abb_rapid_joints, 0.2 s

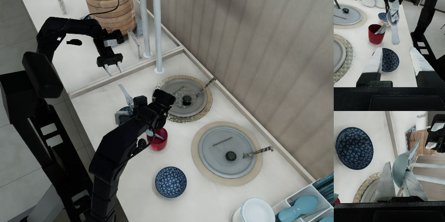R joints 26 106 -81 24 53 -124, 314 -44 197, -5 89 -45, 29 45 85, 12. L joints -9 114 -99 59 -77 67, 335 111 231, -14 -97 -21, -96 8 25, 43. Camera 113 -559 920, 33 47 -82, 81 -59 -1
T_ROB_R: MoveAbsJ [26.5,105.9,-81.2,24.1,52.9,-123.6], vmax, fine, tool0;
T_ROB_R: g_MoveTo 11.6;
T_ROB_L: MoveAbsJ [-9.0,114.3,-99.5,58.9,-77.2,66.6], vmax, fine, tool0;
T_ROB_L: g_MoveTo 43.2;

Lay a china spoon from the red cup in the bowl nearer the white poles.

T_ROB_R: MoveAbsJ [26.3,105.6,-82.3,24.9,53.0,-123.9], vmax, fine, tool0;
T_ROB_R: g_MoveTo 0.0;
T_ROB_L: g_MoveTo 42.1;
